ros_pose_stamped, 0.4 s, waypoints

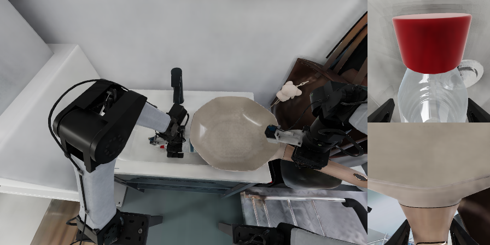R 232 -328 103, -7 -21 -97, 87 -49 4, 52. L 318 63 -85, 7 -21 -97, 100 1 7, 95. Camera 55 1 560, 52 8 -85, 9 -100 -4
right_pose: {position: {x: 0.2316, y: -0.3277, z: 0.1032}, orientation: {x: 0.858, y: 0.501, z: -0.087, w: 0.074}}
right_gripper: {position: 0.0524}
left_pose: {position: {x: 0.3183, y: 0.0625, z: -0.0853}, orientation: {x: 0.701, y: 0.704, z: -0.051, w: 0.100}}
left_gripper: {position: 0.0946}

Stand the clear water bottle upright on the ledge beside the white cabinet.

right_gripper: {position: 0.0111}
left_pose: {position: {x: 0.3174, y: 0.0629, z: -0.0854}, orientation: {x: 0.700, y: 0.705, z: -0.052, w: 0.099}}
left_gripper: {position: 0.0549}
